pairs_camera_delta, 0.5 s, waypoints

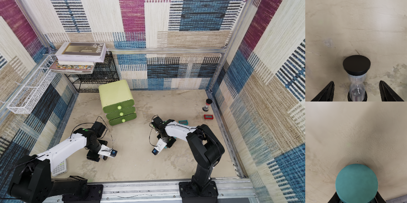R 92 267 919, 12 54 83, -72 -53 44, 35. L -307 311 841, 0 63 78, -23 75 -61, 70. Camera 904, 0 -63 -78

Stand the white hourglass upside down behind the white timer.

R: position x=+0 y=+0 z=+0 rotation rx=+0.2 ry=-0.1 rz=+0.1 grip=-35 | L: position x=+0 y=+20 z=+25 rotation rx=-0.8 ry=-0.9 rz=-0.7 grip=+1
